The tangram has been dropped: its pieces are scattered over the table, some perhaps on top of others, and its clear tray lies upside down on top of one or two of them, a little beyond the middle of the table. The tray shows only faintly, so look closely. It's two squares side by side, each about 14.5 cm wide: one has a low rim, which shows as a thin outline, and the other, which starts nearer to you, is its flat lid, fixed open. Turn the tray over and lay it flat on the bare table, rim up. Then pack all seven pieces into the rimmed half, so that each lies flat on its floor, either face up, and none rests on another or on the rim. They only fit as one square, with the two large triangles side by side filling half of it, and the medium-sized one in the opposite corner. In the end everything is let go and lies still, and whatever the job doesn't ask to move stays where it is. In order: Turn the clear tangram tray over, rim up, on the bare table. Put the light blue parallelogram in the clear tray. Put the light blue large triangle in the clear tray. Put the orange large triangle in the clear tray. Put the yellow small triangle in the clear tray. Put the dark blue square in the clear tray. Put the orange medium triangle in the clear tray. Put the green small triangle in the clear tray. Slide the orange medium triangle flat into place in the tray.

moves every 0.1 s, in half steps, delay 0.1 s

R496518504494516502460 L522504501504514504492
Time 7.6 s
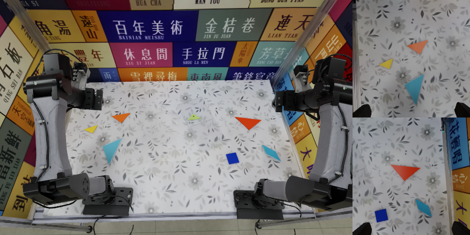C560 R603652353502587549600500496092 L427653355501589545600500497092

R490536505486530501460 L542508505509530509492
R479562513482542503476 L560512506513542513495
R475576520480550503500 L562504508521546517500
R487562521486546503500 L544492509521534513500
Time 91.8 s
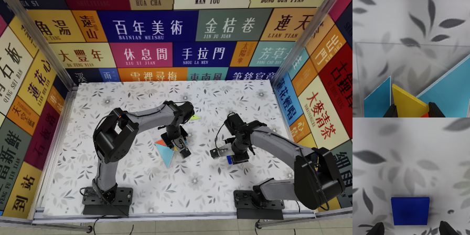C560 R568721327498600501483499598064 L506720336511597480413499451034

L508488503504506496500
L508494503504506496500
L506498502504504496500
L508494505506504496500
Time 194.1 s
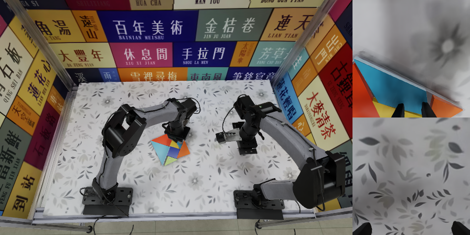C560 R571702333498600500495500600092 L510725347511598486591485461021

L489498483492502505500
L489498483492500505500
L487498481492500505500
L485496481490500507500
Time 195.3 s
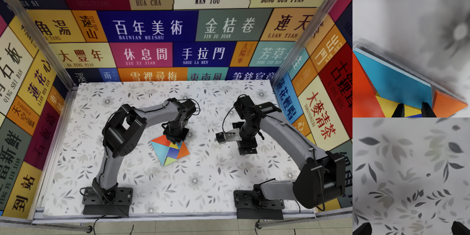C560 R571702333498600500495500600092 L507725345506598482591487461021

L504488498
L506488500
L508488501
L508488503
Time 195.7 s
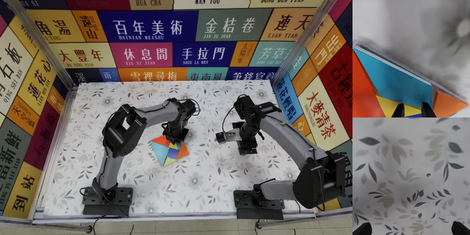C560 R571702333498600500495500600092 L507725344506598481591488461021

L508486503
L510488503
L512488505
L513488509504500494500
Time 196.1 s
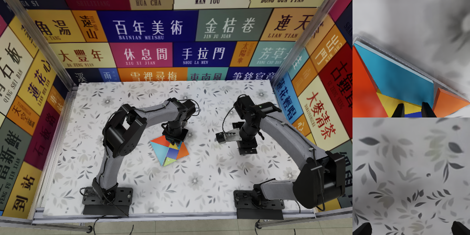C560 R571702333498600500495500600092 L506725344504598480592488462021

L511490509504500494500
L510494507504500494500
L508494505
L508494505
L506496504
L508494505
L506496504
L506496502
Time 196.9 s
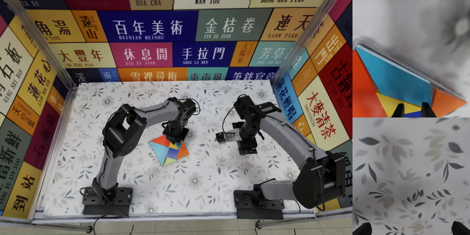C560 R571702333498600500495500600092 L507724345505598481591488461021

L504496502
L502496500
L500494498
L498496498
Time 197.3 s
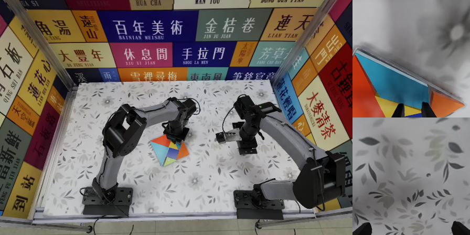C560 R571702333498600500495500600092 L508724345507598482591487461021

L498496498
hold
hold
hold
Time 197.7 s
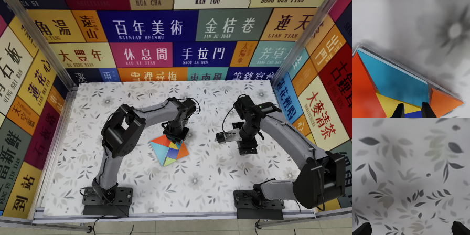C560 R571702333498600500495500600092 L508724345507598483591487461021

L502492498502488504514
L506486498506474506514
L514482499509462509507
L520482501513456511500
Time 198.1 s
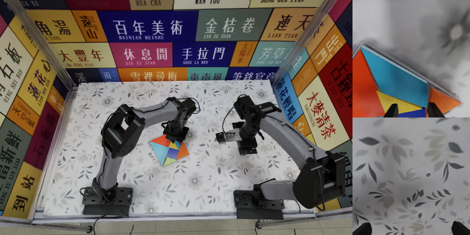C560 R571702333498600500495500600092 L508722345508598484594488469034

L528492500513454513500
L532498504515454513500
L527498514515462511500
L525500518515462511500
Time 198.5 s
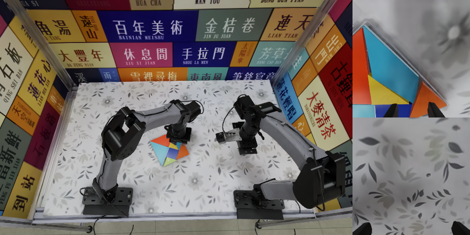C560 R571702333498600500495500600092 L511721343505599488599493485034

L521508519515460511500
L515516515513468511500
L509524513509478509500
L507528514508488507500
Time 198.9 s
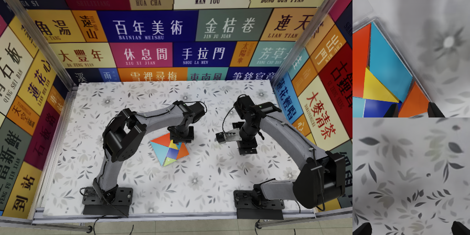C560 R571702333498600500495500600092 L513720344504600494600496501034

L503532512506492506500
L501534510503496508500
L498536506503496510500
L496536504501496510500
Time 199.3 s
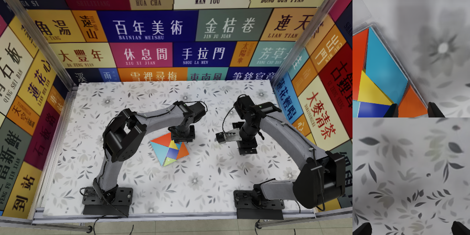C560 R571702333498600500495500600092 L514720345506600496600494503034

L494538504501496510500
L494538502501498512500
L494536502499498512500
L494534502499498512500
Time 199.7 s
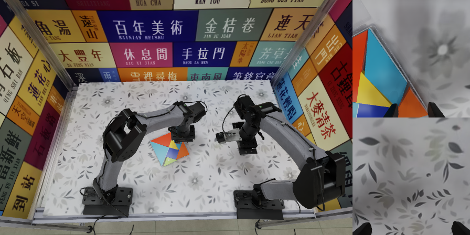C560 R571702333498600500495500600092 L514721345506600497600494503034

L494534502499498512500
L496526502501498510500
L500512502
L504500504
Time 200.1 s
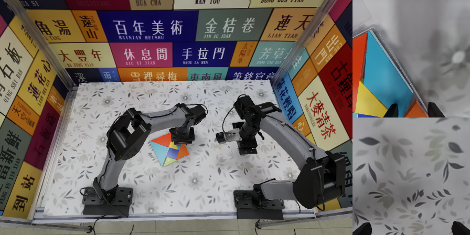C560 R571702333498600500495500600092 L513725345501600496600499504034

L504496504
L504498504
L504498502
L504498502
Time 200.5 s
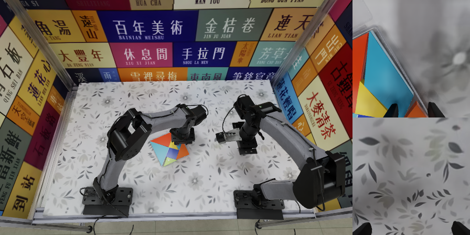C560 R571702333498600500495500600092 L513725345500600497600500504034

L504498502
hold
hold
hold
hold
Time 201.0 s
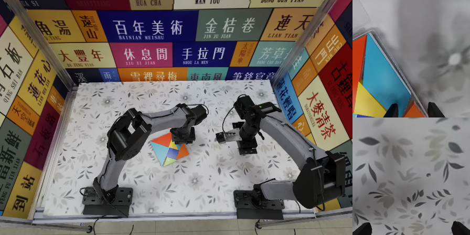C560 R571702333498600500495500600092 L514725346501600497600500504034

L500502498498500500490
L500502498498500500490
L500502498500500498495
L500502498
hold
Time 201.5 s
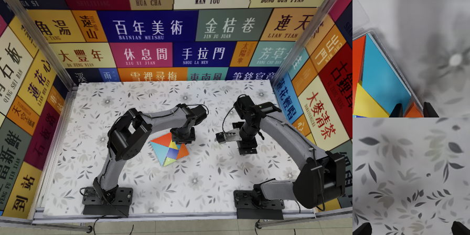C560 R571702333498600500495500600092 L514725346501600498600499504024

L496502496
L496502496
L494502494
L494502496
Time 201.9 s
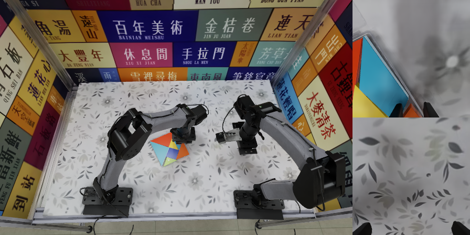C560 R571702333498600500495500600092 L514725346501600498600499504024

L494500496
L496500496
L496500496
L496500496
